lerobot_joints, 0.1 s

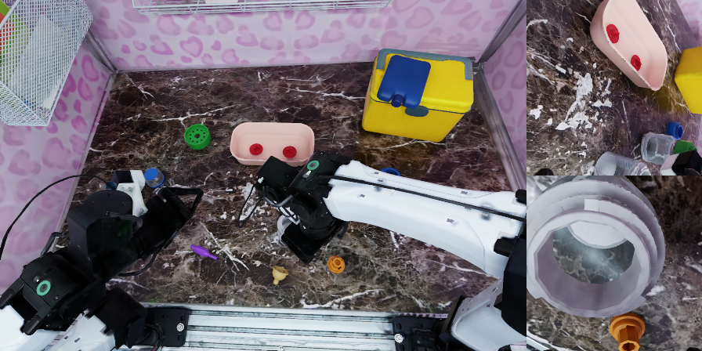R joints 56 100 72 -64 0 10, 168 -57 86, -3 -5 -100, 72 -70 1, 70. L joints -31 30 29 -33 -1 -67, 205 183 177, 71 -41 -58, 27 -60 75, 71. Camera -4 -8 699, 46 9 -88, 4 -100 -8
{"right_j1.pos": 55.9, "right_j2.pos": 100.3, "right_j3.pos": 72.2, "right_j4.pos": -64.4, "right_j5.pos": 0.2, "right_j6.pos": 9.9, "right_grip.pos": 76, "left_j1.pos": -31.2, "left_j2.pos": 30.5, "left_j3.pos": 28.9, "left_j4.pos": -33.1, "left_j5.pos": -1.1, "left_j6.pos": -67.5, "left_grip.pos": 76}

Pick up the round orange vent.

{"right_j1.pos": 55.6, "right_j2.pos": 96.7, "right_j3.pos": 69.9, "right_j4.pos": -63.7, "right_j5.pos": 0.0, "right_j6.pos": 12.5, "right_grip.pos": 76, "left_j1.pos": -31.2, "left_j2.pos": 30.5, "left_j3.pos": 28.9, "left_j4.pos": -33.1, "left_j5.pos": -1.1, "left_j6.pos": -67.5, "left_grip.pos": 77}
